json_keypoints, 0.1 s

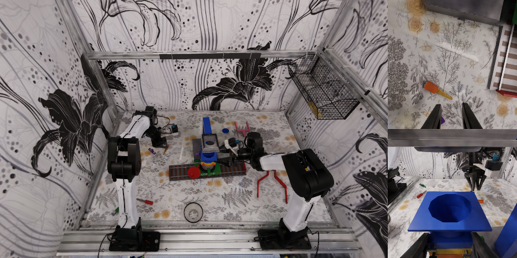R 326 -46 150, 2 99 -13, 100 -2 -1, 54. L 437 212 86, 5 -37 -93, -96 -26 5, 26. Camera -129 58 897, 64 0 -77, -1 -100 -1
{"right": {"points": [323.5, -165.4, 166.0, 289.2, -45.6, 150.8, 362.8, -47.3, 149.9]}, "left": {"points": [430.8, 256.2, 197.6, 414.6, 205.4, 87.6, 459.1, 217.6, 85.2]}}

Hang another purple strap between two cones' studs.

{"right": {"points": [321.6, -166.1, 158.3, 307.7, -46.9, 141.3, 341.1, -47.9, 139.8]}, "left": {"points": [437.9, 267.6, 193.1, 414.3, 247.6, 74.8, 460.8, 255.4, 73.6]}}
